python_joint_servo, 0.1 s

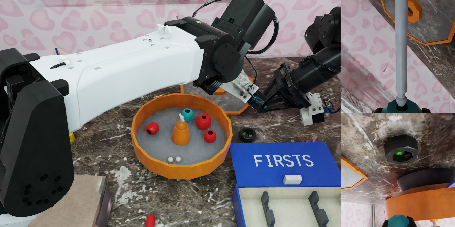R joints -3 122 98 -66 -42 100, 414 -218 98, 4 68 -74, -98 18 11, 16. L joints -51 132 124 -36 -35 98, 452 -97 186, 81 -8 -58, -39 66 -64, 34. Camera -56 19 543, 71 -4 -70, -6 -100 0
right.servo_j([-0.057, 2.132, 1.711, -1.146, -0.737, 1.741])
right.gripper.move(0.016)
left.servo_j([-0.889, 2.310, 2.158, -0.635, -0.617, 1.711])
left.gripper.move(0.034)

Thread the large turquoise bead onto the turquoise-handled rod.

right.gripper.move(0.000)
left.servo_j([-0.895, 2.320, 2.164, -0.632, -0.610, 1.705])
left.gripper.move(0.023)
